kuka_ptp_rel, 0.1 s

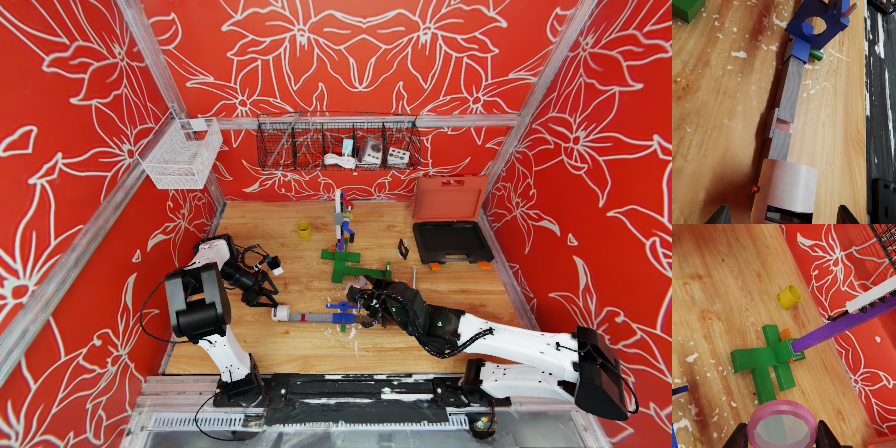R joints 64 66 40 -1 25 -35, 226 -12 200, 75 53 -40, 63 -39 67, 37. L joints 16 102 68 -86 39 96, 233 259 105, -19 -71 -67, -89 -16 43, 59. Camera -138 59 881, 65 1 -76, 0 -100 -1

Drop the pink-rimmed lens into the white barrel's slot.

R: PTP_REL {A1 -0.21, A2 0.07, A3 0.08, A4 0.12, A5 -0.03, A6 0.01}
R: GRIP(0.0)
L: GRIP(60.0)
